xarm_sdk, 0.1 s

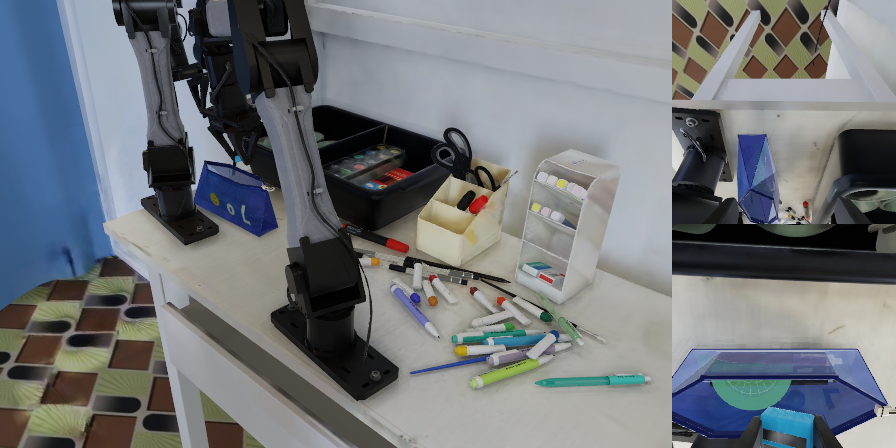R 114 173 121, 12 0 -99, 15 -99 2, 29. L 121 392 148, 2 -31 -95, 99 11 -1, 60. Camera -363 -685 530, 55 67 -50, 77 -63 0
right.set_servo_cartesian([113.9, 172.5, 121.4, 179.1, -6.6, 8.9])
right.set_gripper_position(267)
left.set_servo_cartesian([120.6, 392.1, 147.6, -179.5, 18.3, 96.2])
left.set_gripper_position(550)

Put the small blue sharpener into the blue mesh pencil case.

right.set_servo_cartesian([113.6, 174.0, 121.1, 180.8, -9.7, 9.0])
right.set_gripper_position(165)
left.set_servo_cartesian([120.5, 392.2, 147.5, -179.5, 18.3, 96.1])
left.set_gripper_position(556)
